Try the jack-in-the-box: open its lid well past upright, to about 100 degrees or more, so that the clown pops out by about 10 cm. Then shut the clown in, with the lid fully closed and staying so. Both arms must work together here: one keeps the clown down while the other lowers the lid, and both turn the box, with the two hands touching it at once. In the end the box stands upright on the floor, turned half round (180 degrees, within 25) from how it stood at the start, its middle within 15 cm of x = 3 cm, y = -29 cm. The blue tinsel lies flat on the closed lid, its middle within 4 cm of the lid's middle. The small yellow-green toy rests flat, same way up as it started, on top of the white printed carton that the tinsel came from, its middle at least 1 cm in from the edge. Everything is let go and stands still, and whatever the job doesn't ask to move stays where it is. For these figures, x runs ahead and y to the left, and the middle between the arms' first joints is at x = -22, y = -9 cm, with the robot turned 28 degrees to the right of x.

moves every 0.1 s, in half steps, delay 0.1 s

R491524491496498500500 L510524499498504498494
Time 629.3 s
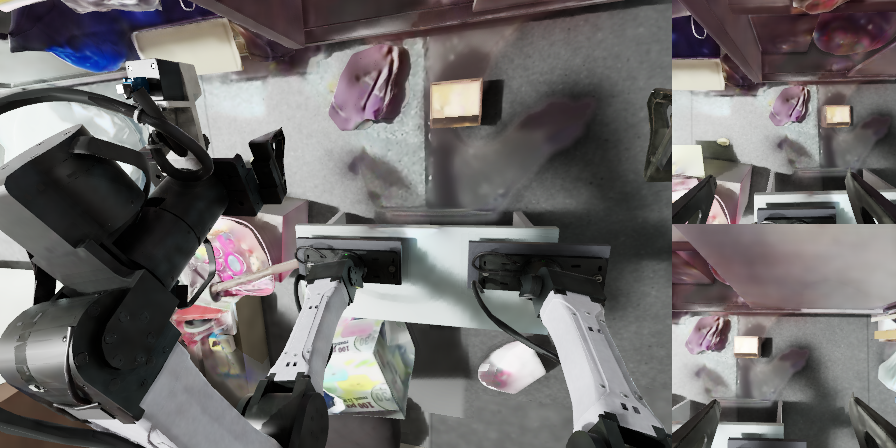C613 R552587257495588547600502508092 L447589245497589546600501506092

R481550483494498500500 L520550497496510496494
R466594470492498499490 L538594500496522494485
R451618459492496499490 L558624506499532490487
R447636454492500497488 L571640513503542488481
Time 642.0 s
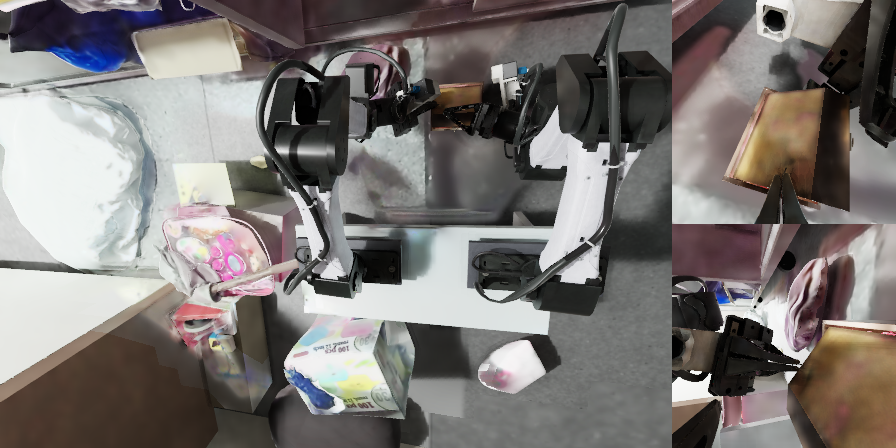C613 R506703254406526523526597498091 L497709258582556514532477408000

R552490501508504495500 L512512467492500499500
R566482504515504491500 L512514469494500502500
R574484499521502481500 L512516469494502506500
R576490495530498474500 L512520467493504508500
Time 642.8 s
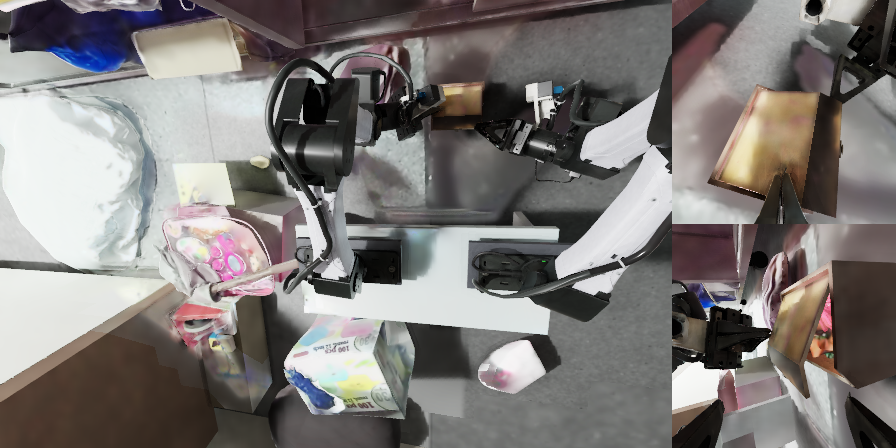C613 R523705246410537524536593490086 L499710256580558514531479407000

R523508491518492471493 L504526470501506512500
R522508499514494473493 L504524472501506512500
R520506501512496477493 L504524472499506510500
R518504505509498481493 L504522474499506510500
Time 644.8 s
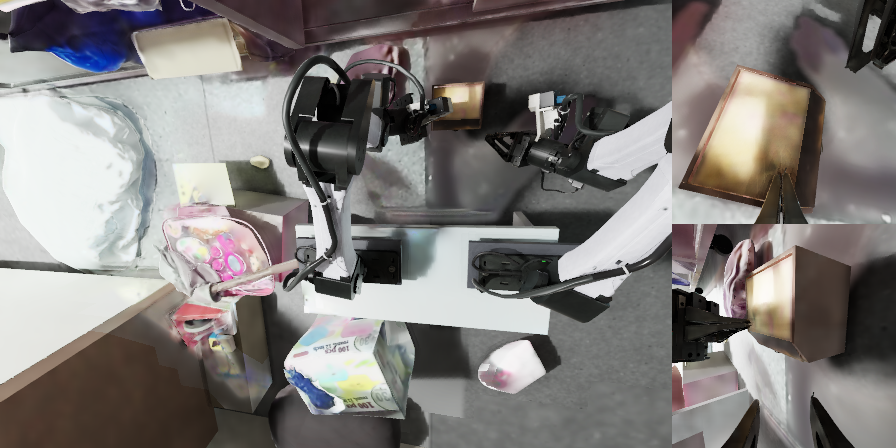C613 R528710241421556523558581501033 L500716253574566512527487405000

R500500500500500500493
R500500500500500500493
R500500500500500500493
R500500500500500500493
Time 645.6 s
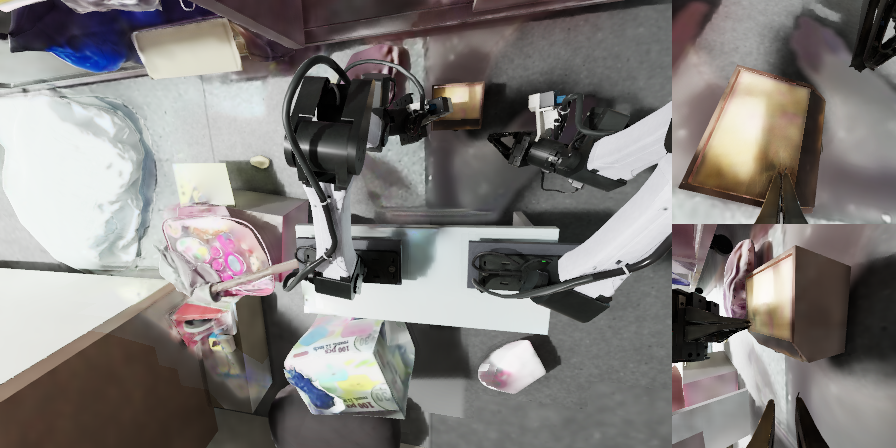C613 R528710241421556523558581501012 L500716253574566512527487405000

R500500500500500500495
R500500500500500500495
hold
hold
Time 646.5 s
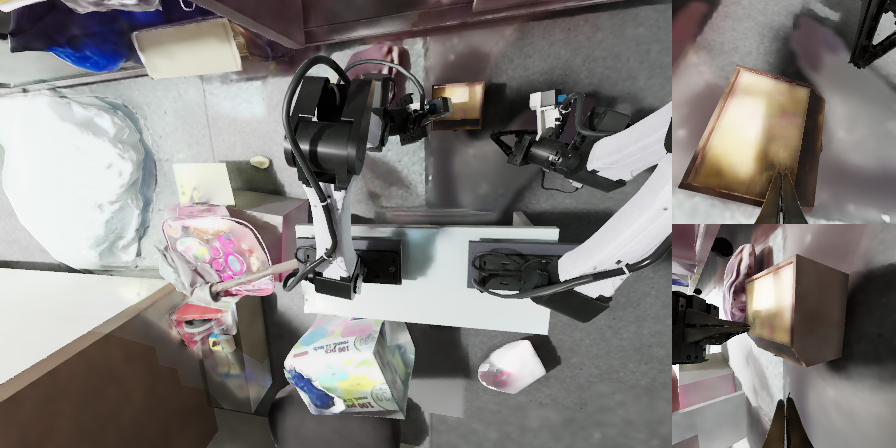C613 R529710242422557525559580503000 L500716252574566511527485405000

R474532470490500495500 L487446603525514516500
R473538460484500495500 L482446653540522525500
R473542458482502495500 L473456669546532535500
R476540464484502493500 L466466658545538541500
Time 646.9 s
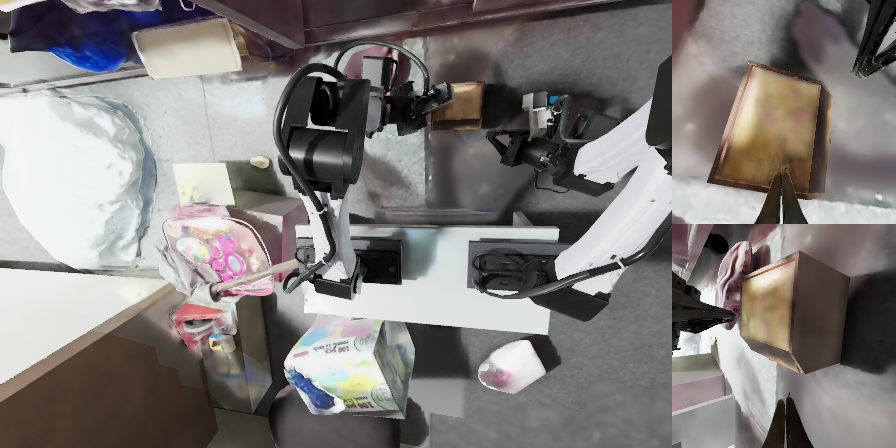C613 R526713242424559527563577508000 L498713259567574504523484404000

R476542464484504493500 L469488610536536536500
R476540464484504493500 L478508569526532530500
R478540465482504493500 L492528532515522519500
R480540467482504495500 L507540516511516511500
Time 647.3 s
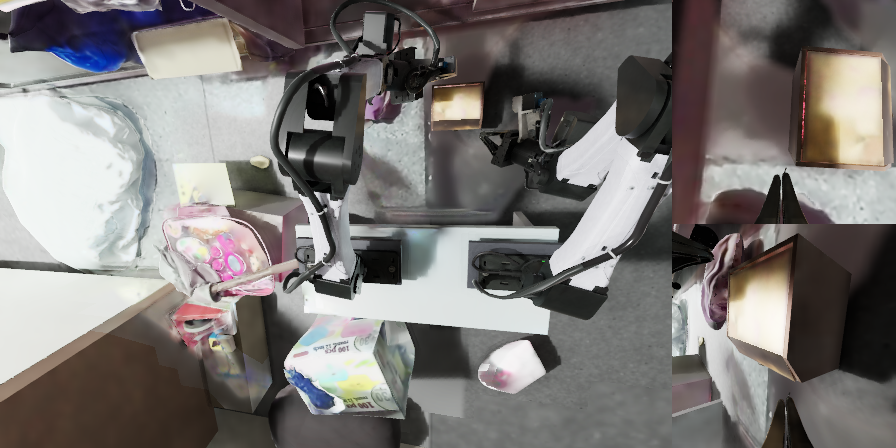C613 R523718241428563528567573510000 L492714272552585503510497401000

R482538475484506495500 L527538512510512505500
R481538481486506497500 L543528519510510499500
R481536491488506499500 L554520532512506497500
R482536497488506499500 L562518534512502495500
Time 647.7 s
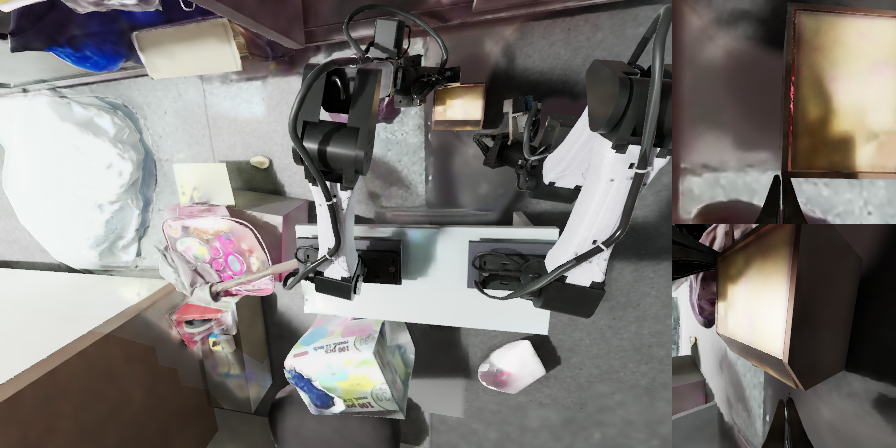C613 R520721240429565527569572508000 L494721270549587500506497400000

R488528497490506499500 L550508529508500495500
R493522491490506499500 L535498522507500492500
R497520492492504499500 L525490522505500492500
R499518490492504499500 L525490522507502490500
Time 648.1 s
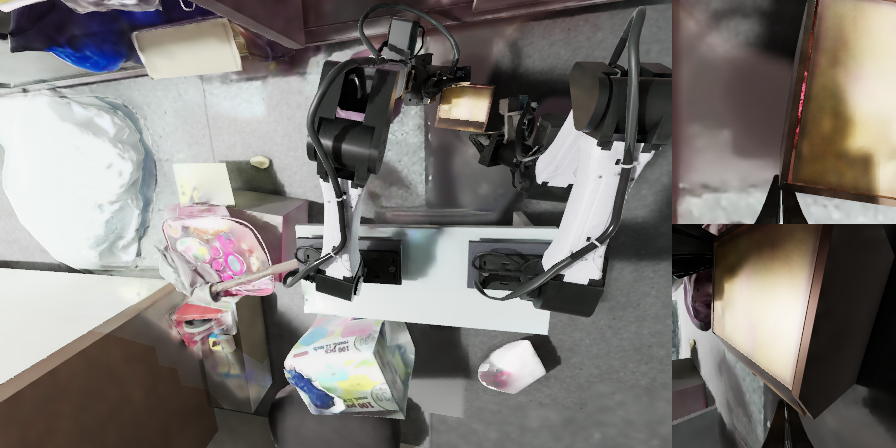C613 R519722241429565527569572505000 L498724271547588501506498400000

R499518492494502500500 L525488522507502490500
R499518492494502500500 L525488522507502490500
R499514492 L523488520507502492500
R498508494 L517490515505502492500
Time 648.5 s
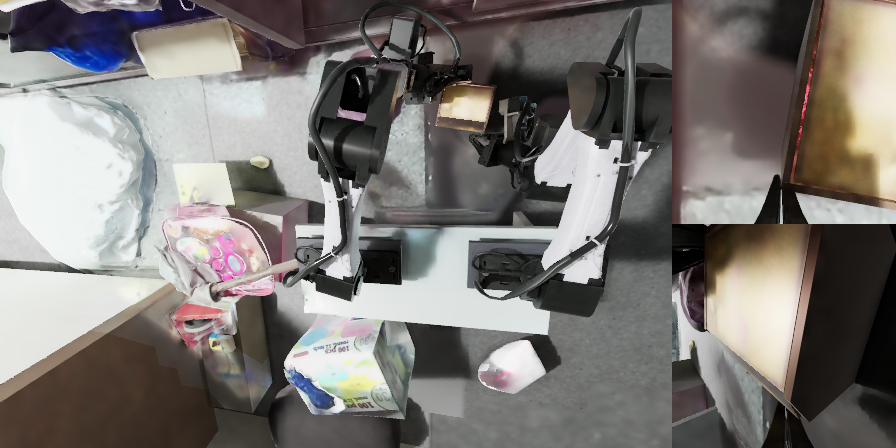C613 R519724240430566527569572503000 L500724272548587503506500400000

R498504496 L509492509502500494500
L504496506
hold
hold
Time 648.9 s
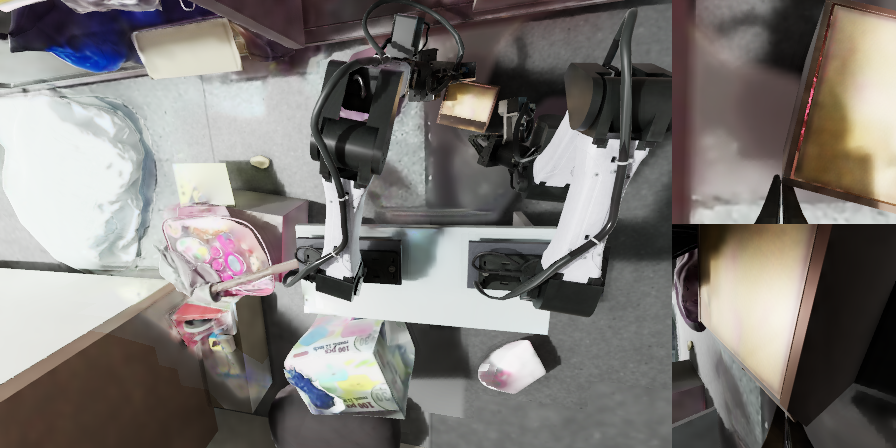C613 R519725240430567526569572502000 L501723273551586504505501400000

hold
hold
L499500508
R500500498 L501500516
R500500496 L502500530502500500500
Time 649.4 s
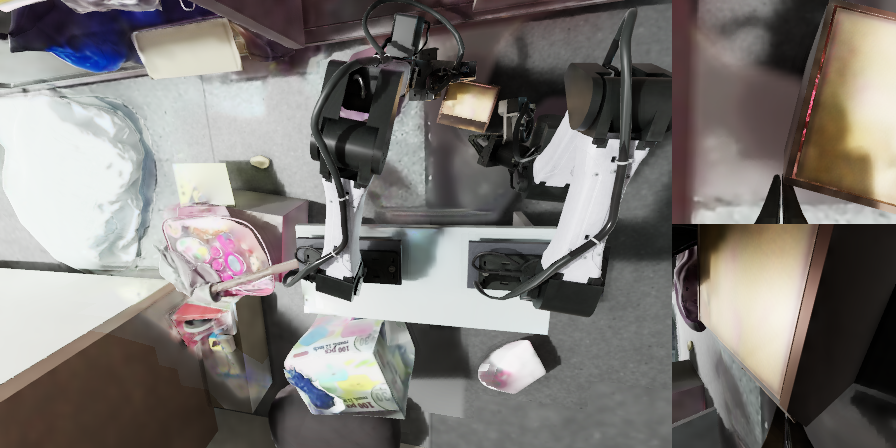C613 R519725240430567526569572502000 L502723274551586504505502400000

R500500496 L502500536
R502498496 L502504532
R502498496 L502506528
R504498496 L512506507
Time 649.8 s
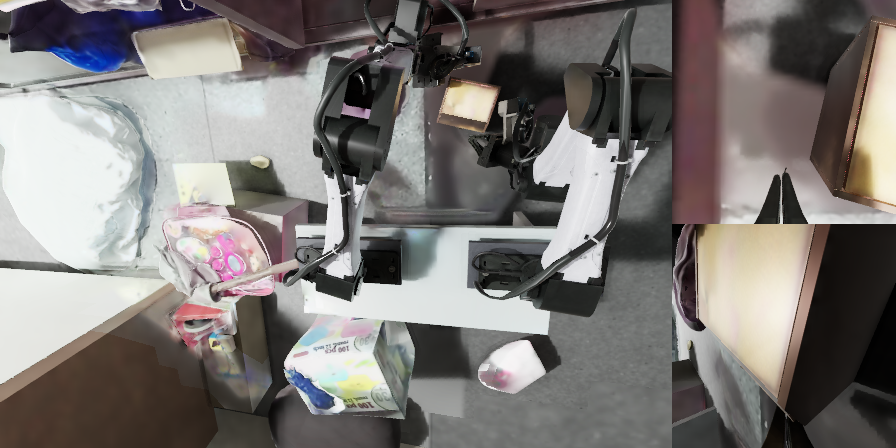C613 R518725239430567526569572502000 L503722282553585506505504400000

R504498498 L521508489494502506500
R502498496 L526508478494502506500
R502498496 L525506482496500506500
R502498496 L515508483496498506500
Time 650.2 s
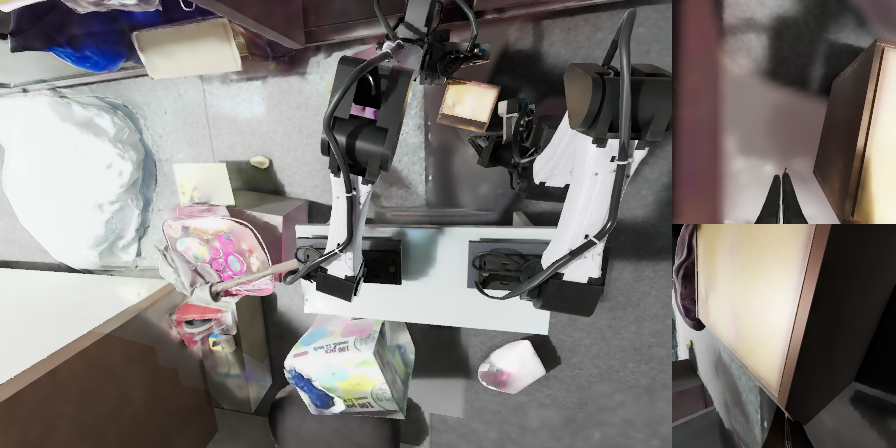C613 R518725239430567526569572502000 L508722282553585504503503400000

R502498496 L505508488496498506500
R502498496 L501508488496496506500
R502498496 L503508490498496506500
R502496496 L507506488498498506500
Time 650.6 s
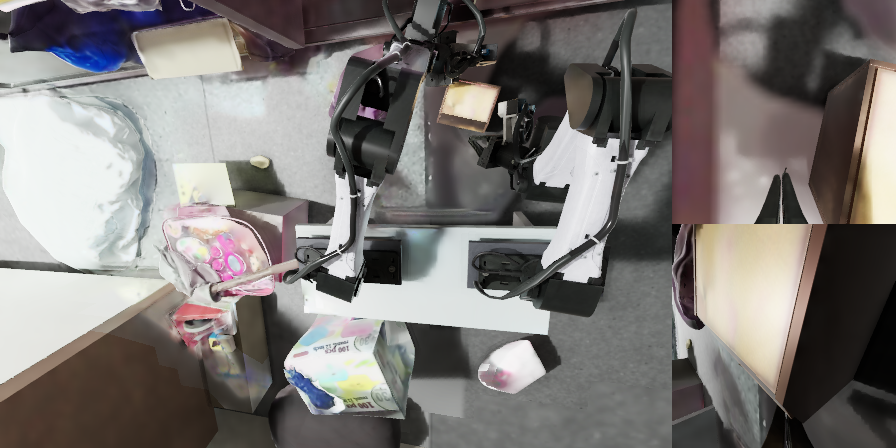C613 R519725239430567526570572503000 L511722281553585504504502400000

R502496496 L509508487498498506500
R500498494 L505508486497498508500
R498498494 L497508488497496508500
R498498494 L491508489497498508500
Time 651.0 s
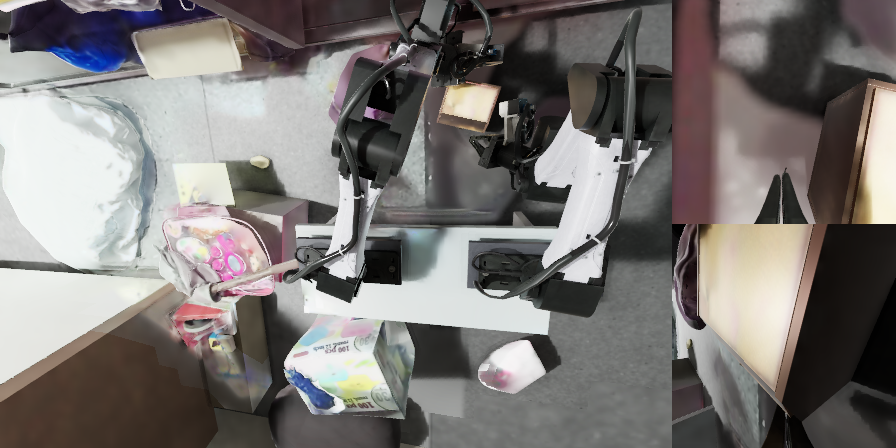C613 R519725239430566527569572504000 L514722281554584504504502400000

R500498494 L487508491497498508500
L487510491497498508500
L487508491497498508500
L487508491497498508500
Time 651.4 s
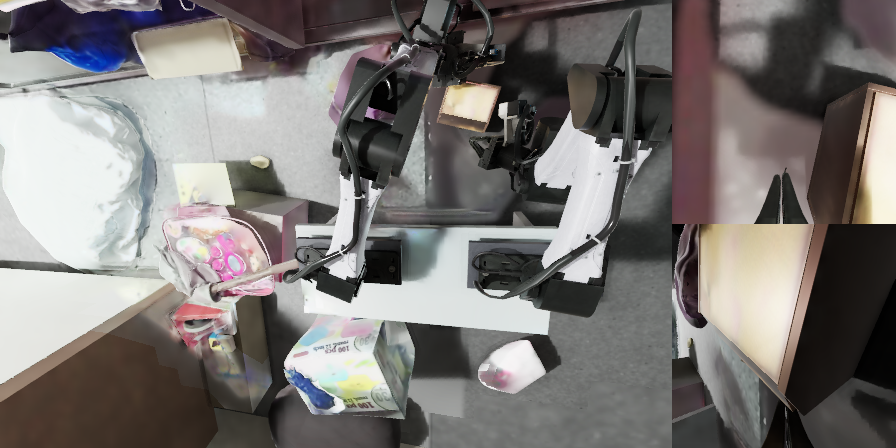C613 R519725238430566526569572504000 L514722281553584504504502400000

L489508489498498506500
L490504493
L496502496
L498498502
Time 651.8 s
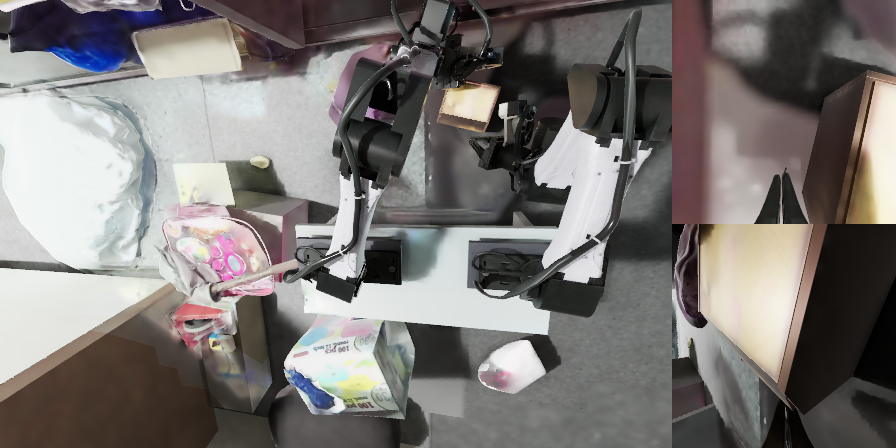C613 R519725238430566526569572503000 L512723279551586504505501400000

hold
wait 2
R499500508 L498498494
R501500514 L499498488
R504498528504500498500 L497496480500500500500
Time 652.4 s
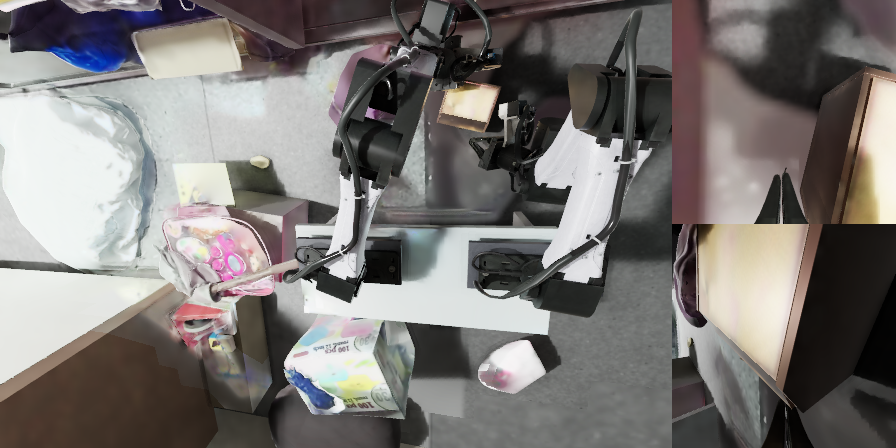C613 R519725238430566525569572502000 L512724278550586503505500400000

R505496544508500499500 L497492480
R516494561512502499500 L490492467
R526490570514502499500 L484490465498500500500
R534488570516502497500 L482488465
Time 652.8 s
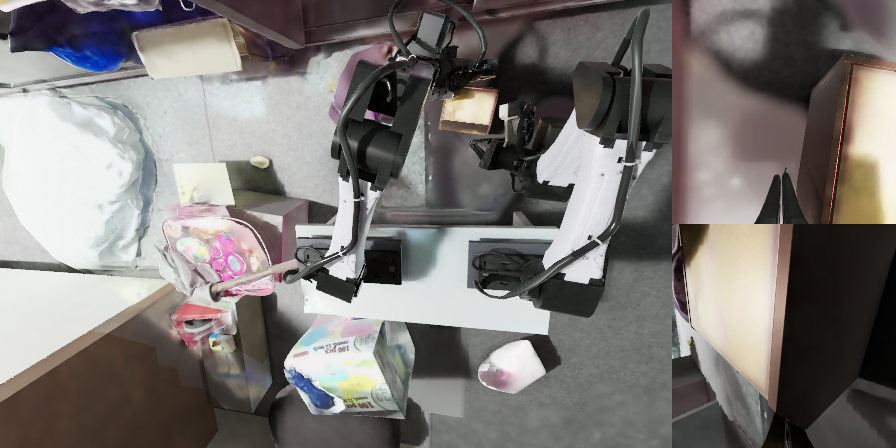C613 R520726237430567523569572498000 L510725273550587502506499400000

R534488568518498495500 L482486469
R535488574523492489500 L482488469502500494500
R537486577525486486500 L482488469503498492500
R539486581529482482500 L484488463501498492500
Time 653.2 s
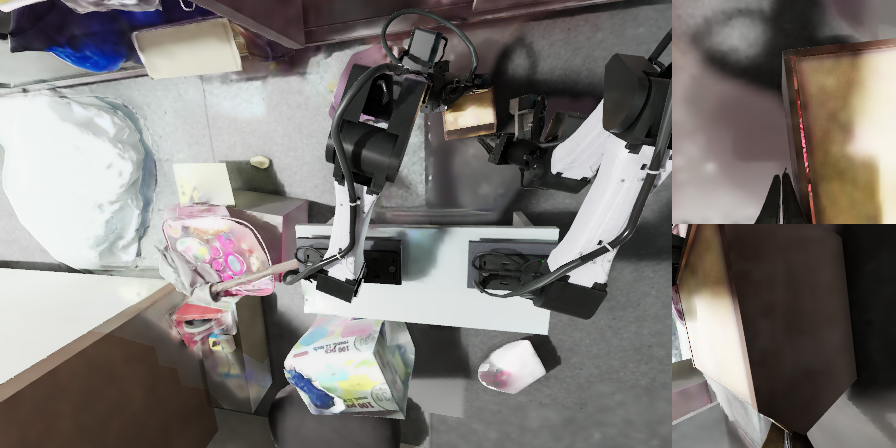C613 R524725240430568521569572496000 L507725267549587502507499400000

R542488589532478476500 L487488453499498492500
R539490603538470472500 L494486437497498490500
R539490617542462471500 L503488424493498490500
R528490624548452471500 L516488415491496489500
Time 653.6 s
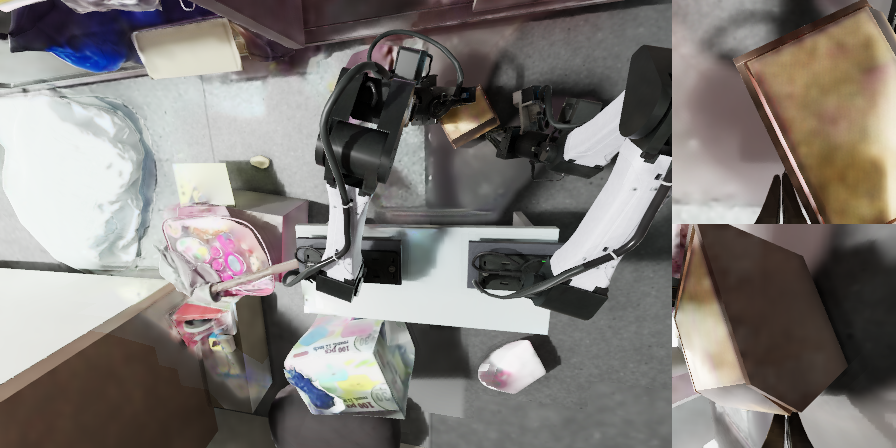C613 R528725242433573514574567505000 L502725260550587506511500401000

R518488629552444471500 L530488410491498489500
R502484628556434476500 L546488407489498491500
R481480615555426480500 L560486410489498491500
R462482588553416485500 L572482435492494493500
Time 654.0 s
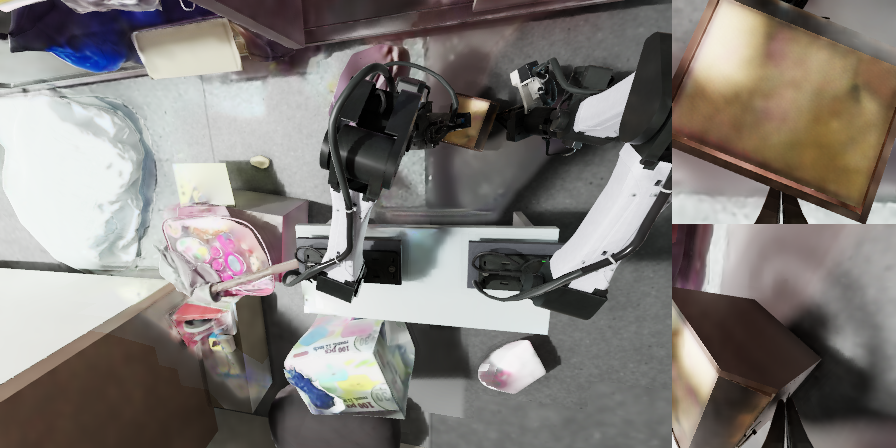C613 R531727254439579507576556534000 L502725245548587504515497401000

R452486561549412487500 L573480455496490496500
R449488541547408491500 L572480475498484498500
R448488531546406495500 L571478489500480500500
R451488519546406499500 L572478507502478502500
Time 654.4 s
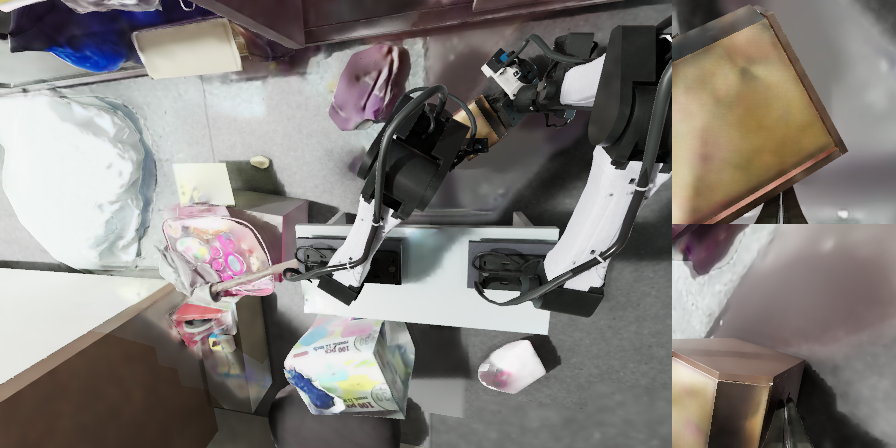C613 R525726259442582496555543572000 L511725232547588500517491402000

R449490511544406503500 L573476519506476502500
R456492503540410505500 L568474534508476503500
R462494500536416506500 L563476546510476503500
R466496494534422508500 L563476554510478503500
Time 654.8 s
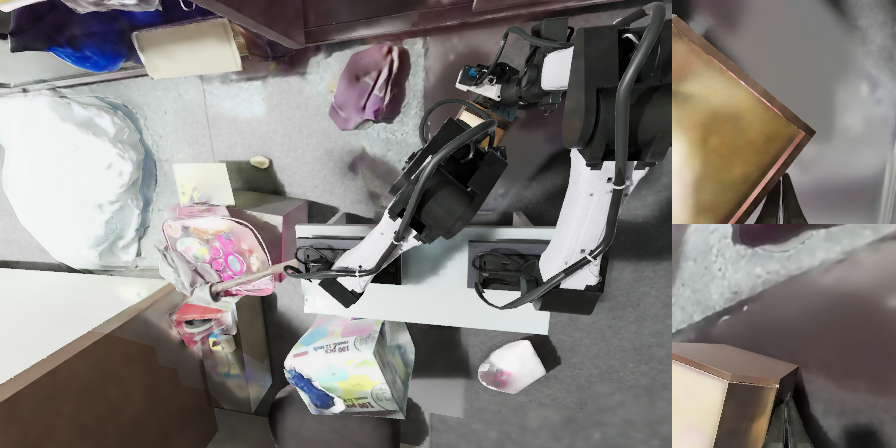C613 R519725258446582483512527595000 L519725227541591499526487404000

R469498488529426510500 L564476558512480503500
R475500484524438508500 L556476560514482501500
R479502483518450507500 L546478561516482499500
R484506499512466503500 L539478543516486499500
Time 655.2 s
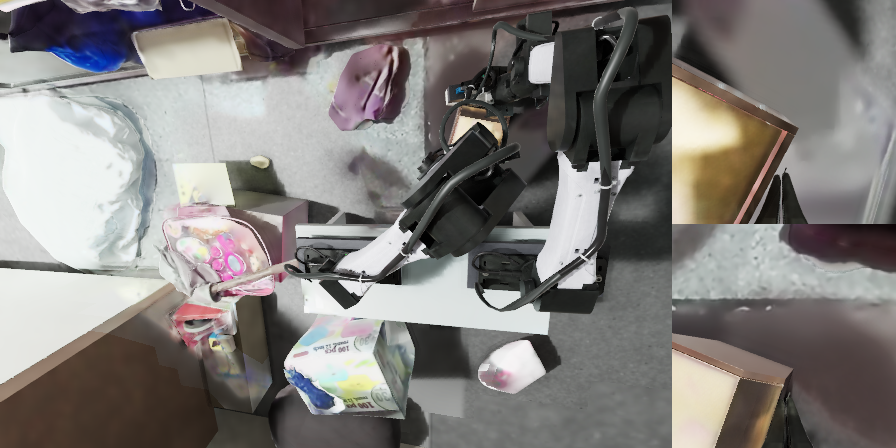C613 R516724257448582478483516597000 L523725226537593498531486406000

R485506513508478501500 L534480524514490499500
R484508523504486500500 L535480514516494499500
R484508531504492498500 L538478500514496497500
R486472533504494498500 L536442506512496493500
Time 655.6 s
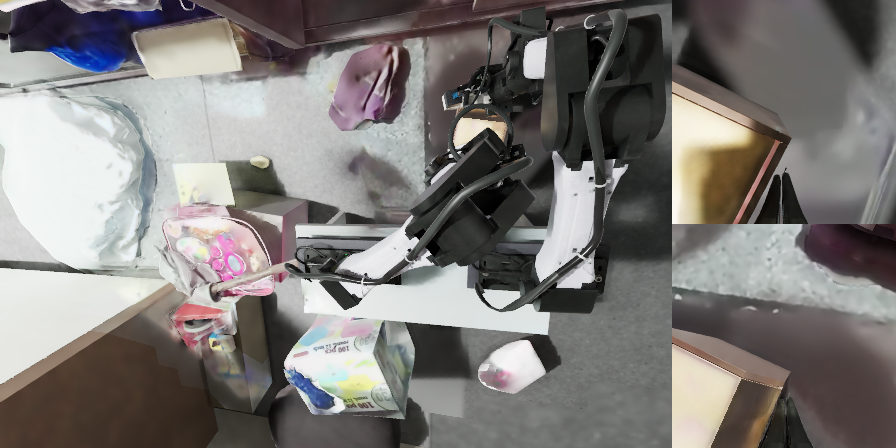C613 R515724258449582474473513595000 L526725225535594502535489407000

R486438527504496498500 L535406518513494491500
R488406525506496498500 L530382528513494491500
R488380533510498499500 L523380520508496495500
R488410531510498499500 L513422511506498496500
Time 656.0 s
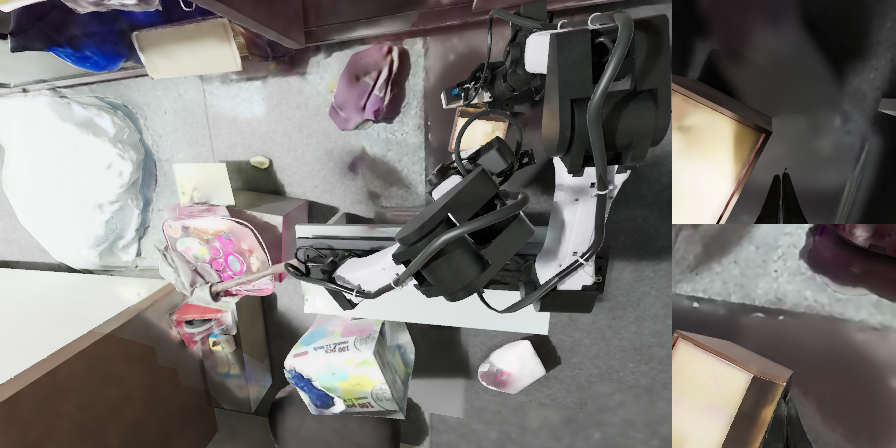C613 R515716258449581471472517595000 L528712225536593505537490407000

R490452523508498499500 L513458511506498496500
R491484507 L509484509
R492492503 L508490507
R492492505 L509488509506500498500
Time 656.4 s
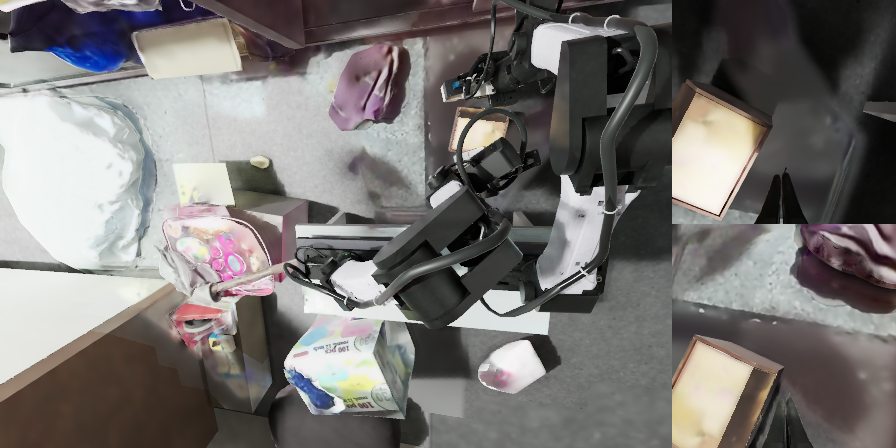C613 R514708260449582473472514595000 L528706225536593505538491408000

R492492505 L509488509506502498500
R493492508 L509488509
R497492508 L507490509
R499492510 L506494504
